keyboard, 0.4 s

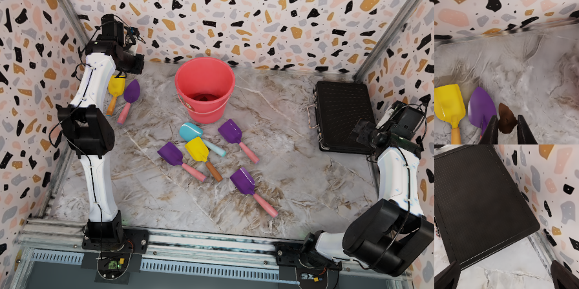R 507 717 408, 34 76 56, 86 0 -52, 92. L -280 726 700, 14 82 56, 97 -1 -23, 16. Camera 891, 1 89 46, 100 -2 0

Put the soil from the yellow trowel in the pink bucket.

L> d97 r43 s22 i3 e6 x4
